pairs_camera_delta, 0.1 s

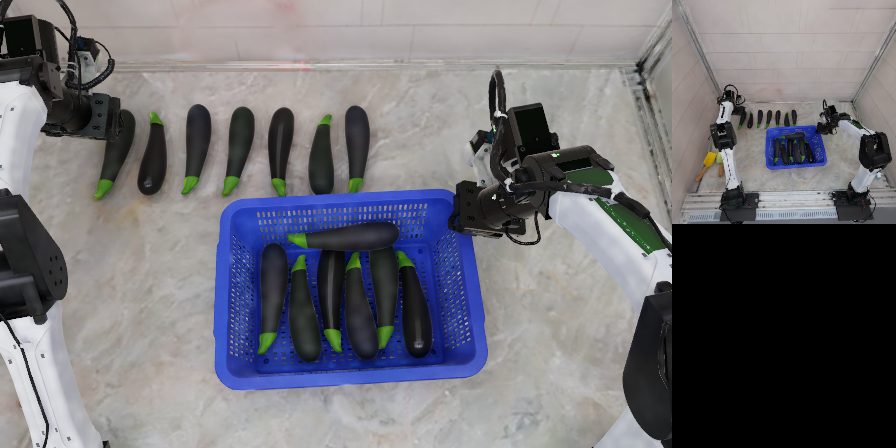R 181 -2 869, -37 23 90, -93 -12 -35, 13. L -383 -161 954, 6 3 100, -99 -9 6, 62. Camera 883, 0 -43 -90

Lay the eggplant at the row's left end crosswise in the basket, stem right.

R: position x=+0 y=+0 z=+0 rotation rx=+0.0 ry=+0.0 rz=+0.1 grip=-6 | L: position x=-1 y=-1 z=+1 rotation rx=-0.1 ry=-1.0 rz=-0.5 grip=+1
